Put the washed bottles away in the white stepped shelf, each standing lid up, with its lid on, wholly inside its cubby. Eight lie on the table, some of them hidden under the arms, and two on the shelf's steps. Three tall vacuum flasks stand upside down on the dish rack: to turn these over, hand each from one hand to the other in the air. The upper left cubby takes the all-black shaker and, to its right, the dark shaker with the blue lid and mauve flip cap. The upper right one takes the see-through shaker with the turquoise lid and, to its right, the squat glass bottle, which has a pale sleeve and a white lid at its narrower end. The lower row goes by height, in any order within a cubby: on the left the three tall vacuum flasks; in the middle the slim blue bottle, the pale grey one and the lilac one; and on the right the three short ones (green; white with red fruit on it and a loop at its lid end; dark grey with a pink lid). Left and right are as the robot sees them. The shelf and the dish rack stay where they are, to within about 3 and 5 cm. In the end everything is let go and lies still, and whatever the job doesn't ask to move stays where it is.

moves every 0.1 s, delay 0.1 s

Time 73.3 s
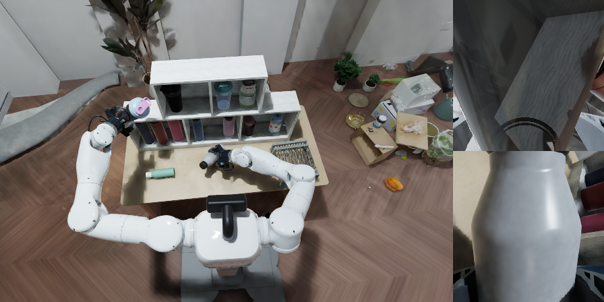C560 R479815425424554536477425563064e583749354 L383743440517544588559567455071e379719305

R503485513494523525490 L551501484503495479490
R504486514493523524490 L556502488502496480490
R504486513493523524490 L555503490500495481490
R504485514494524524490e494528480 L558502492498496483490
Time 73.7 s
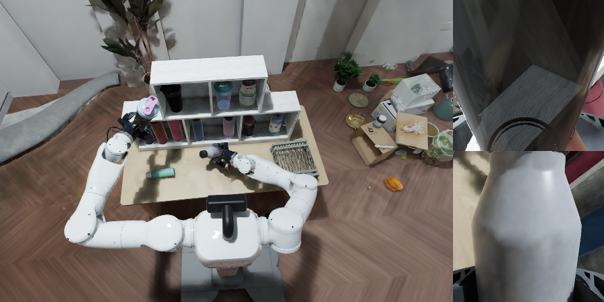C560 R481809431426532559526433570064e584758347 L403744437521534592581547464071e378720299

R502485513494523524490e489529481 L558502493497497484490
R501485513494523525490 L559502496496497485490
R502484514494523525490 L558502497495497486490
R502484513493523525490 L559501498496497487490
